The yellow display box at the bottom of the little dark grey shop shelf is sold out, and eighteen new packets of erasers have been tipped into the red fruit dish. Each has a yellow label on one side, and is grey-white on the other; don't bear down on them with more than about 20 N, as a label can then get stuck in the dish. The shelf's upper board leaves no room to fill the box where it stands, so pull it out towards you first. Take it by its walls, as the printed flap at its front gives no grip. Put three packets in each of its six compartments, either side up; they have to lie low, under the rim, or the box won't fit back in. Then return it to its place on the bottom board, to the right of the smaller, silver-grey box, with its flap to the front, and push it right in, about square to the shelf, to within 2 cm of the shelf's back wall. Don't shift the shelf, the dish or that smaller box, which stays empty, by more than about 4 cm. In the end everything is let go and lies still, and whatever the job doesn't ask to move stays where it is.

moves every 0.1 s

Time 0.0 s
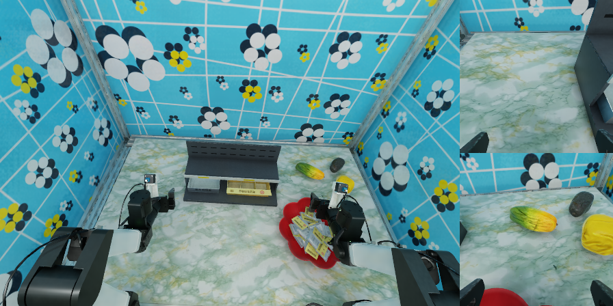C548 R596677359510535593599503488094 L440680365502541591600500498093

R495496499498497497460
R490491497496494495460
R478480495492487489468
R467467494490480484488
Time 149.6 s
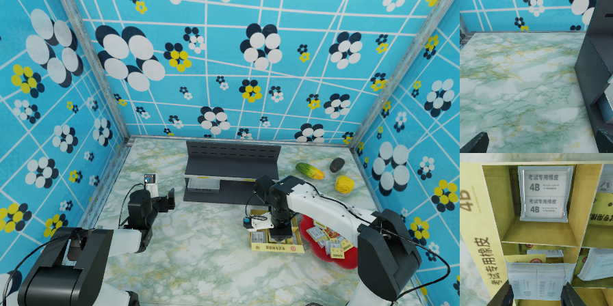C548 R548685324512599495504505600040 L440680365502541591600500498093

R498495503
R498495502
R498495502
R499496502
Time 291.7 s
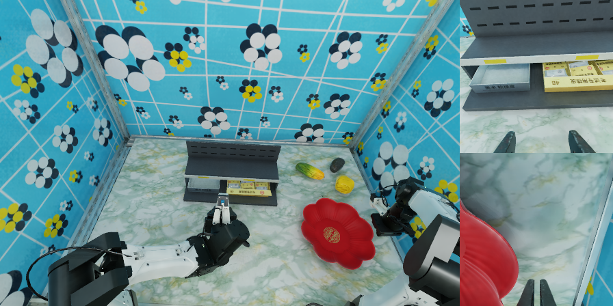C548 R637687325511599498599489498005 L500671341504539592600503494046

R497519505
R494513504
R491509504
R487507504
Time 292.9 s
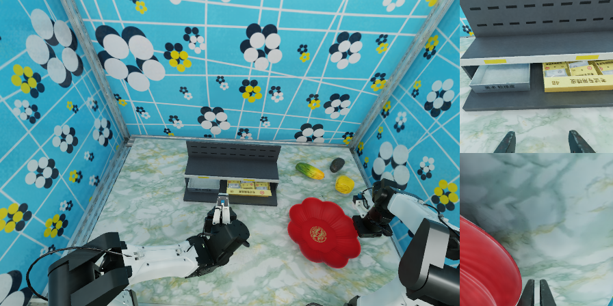C548 R623691325511599498599489500005 L500671341504539592600503494046

R482501499
R484501499
R487501499
R488501500
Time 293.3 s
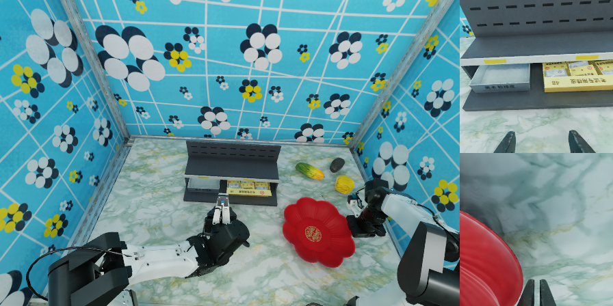C548 R618691326511599499599489499004 L500671341504539592600503494046

R492501500
R495501500
R498501500
R498501500
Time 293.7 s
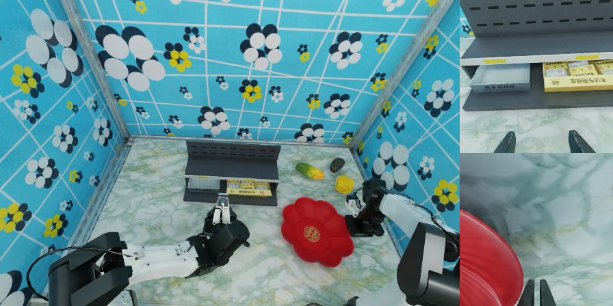C548 R617691326511599499599489498004 L500671341504539592600503494046

R498501500
R498501500
hold
hold
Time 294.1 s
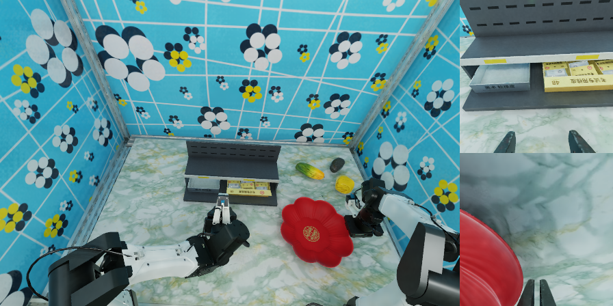C548 R617691326511599499599489498004 L500671341504539592600503494046

hold
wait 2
R505496500500500501500
R510492500500500502500
R512481501501500503500
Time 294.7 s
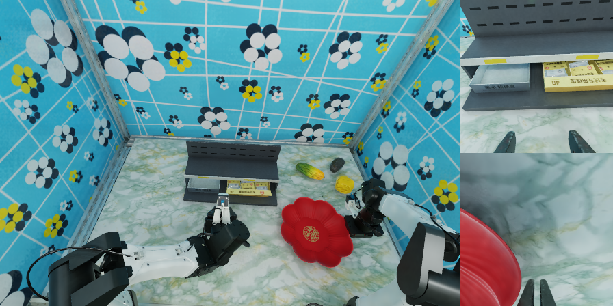C548 R618691325511599498599489497004 L500671341504539592600503494046

R512471502501500505500
R507457505502499506540
R502449503501498508540
R498449499500498508538
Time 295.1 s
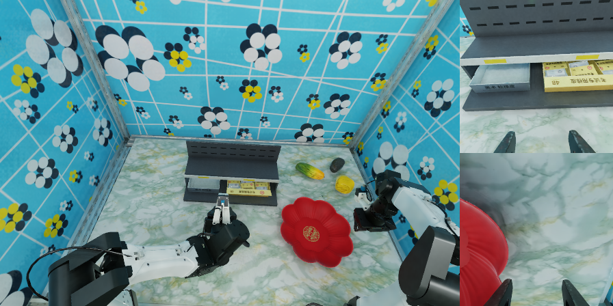C548 R621679327508600500600492496047 L500671341504539592600503494046

R496453495499498509517
R494465492498499508509
R495474493498499507500
R496484494498499505500
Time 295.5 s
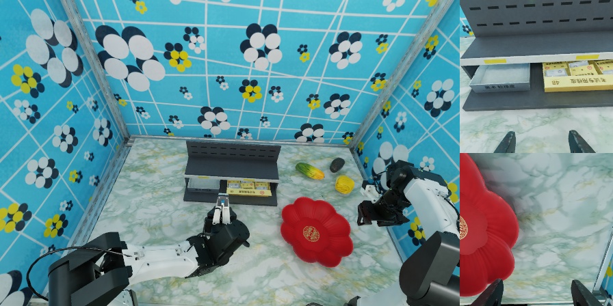C548 R620669327502600500600498497060 L500671341504539592600503494046

R498489496499499504500
R500493498
R501494501
R502494502
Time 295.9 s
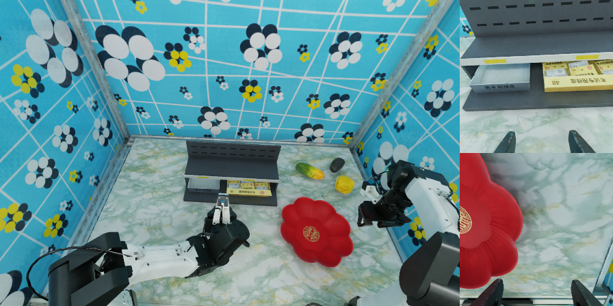C548 R619669325501600498600499497060 L500671341504539592600503494046

R502494503
R502495503
R501498502
hold
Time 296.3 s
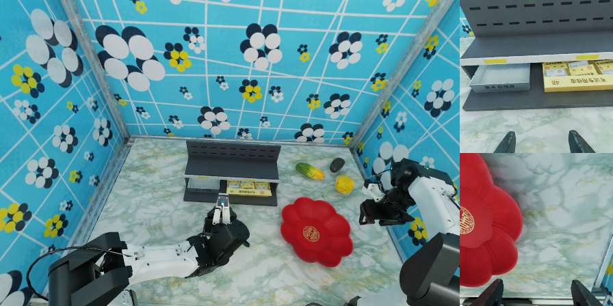C548 R619667326500600500600500497060 L500671341504539592600503494046

hold
hold
hold
hold
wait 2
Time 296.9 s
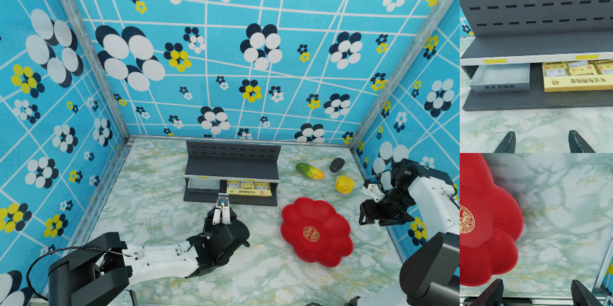C548 R619667326499600499600501498060 L500671341505539592600503494046

hold
hold
hold
hold
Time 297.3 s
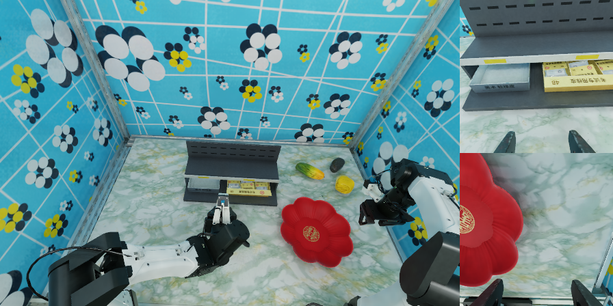C548 R619667326499600499600501498060 L500671341505539592600503494046

hold
hold
hold
hold
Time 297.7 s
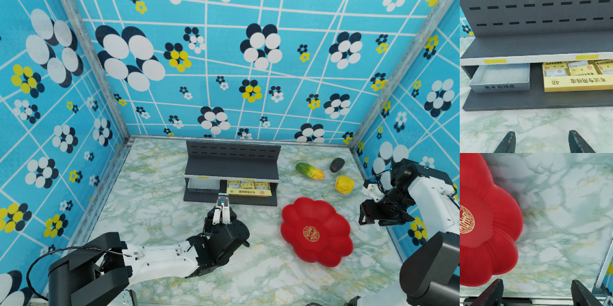C548 R619667326499600499600501498060 L500671341505539592600503494046

done
